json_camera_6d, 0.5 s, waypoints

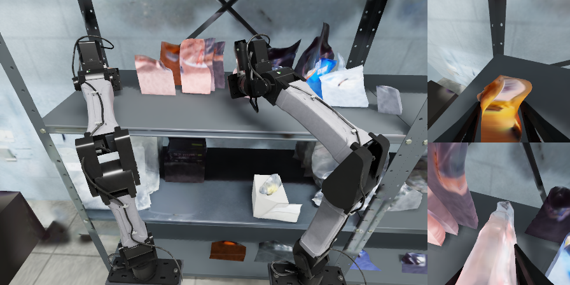R 90 -186 770, -5 -27 96, 98 -22 -2, 45. L -366 -204 824, -32 -24 92, 94 -20 27, 65. Camera 727, 0 -81 -58
{"right": {"position": [0.090, -0.186, 0.770], "rotation": [-0.215, -0.937, -0.276, 0.975, -0.220, -0.015], "gripper": 0.045}, "left": {"position": [-0.366, -0.204, 0.824], "rotation": [-0.121, -0.950, -0.287, 0.940, -0.202, 0.274], "gripper": 0.065}}

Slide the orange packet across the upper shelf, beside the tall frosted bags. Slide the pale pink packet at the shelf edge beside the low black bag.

{"right": {"position": [0.089, -0.188, 0.775], "rotation": [-0.216, -0.936, -0.278, 0.976, -0.218, -0.024], "gripper": 0.042}, "left": {"position": [-0.360, -0.203, 0.832], "rotation": [-0.106, -0.956, -0.274, 0.955, -0.175, 0.241], "gripper": 0.063}}
